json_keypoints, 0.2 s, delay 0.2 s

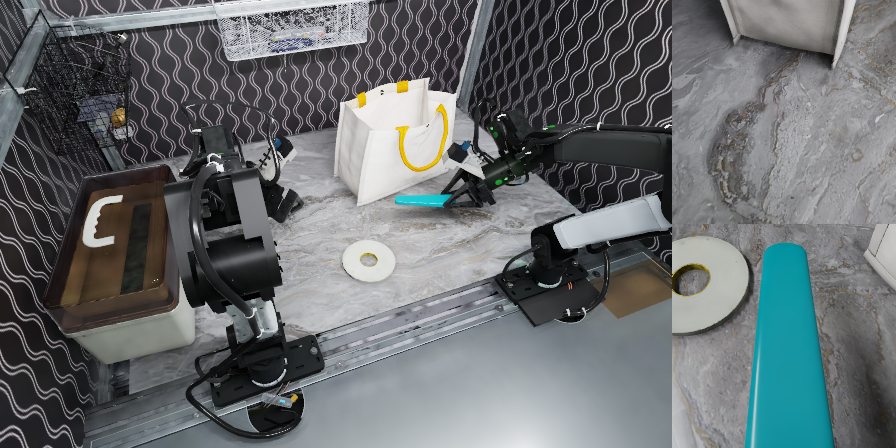R 202 -170 114, 28 71 -64, 91 -40 -5, 37. L 304 186 152, 41 -66 -63, -88 -48 -7, 95. Camera -315 287 688, 66 -24 -72, -34 -94 0
{"right": {"points": [168.6, -255.5, 191.7, 176.1, -158.6, 115.7, 228.4, -181.5, 113.0]}, "left": {"points": [254.3, 265.3, 227.5, 253.6, 158.5, 148.3, 353.9, 213.3, 156.5]}}

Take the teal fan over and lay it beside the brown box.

{"right": {"points": [227.9, -148.7, 226.7, 223.4, -57.3, 148.4, 243.3, -58.8, 148.1]}, "left": {"points": [253.7, 234.3, 250.8, 207.5, 140.4, 168.8, 321.3, 153.9, 169.3]}}
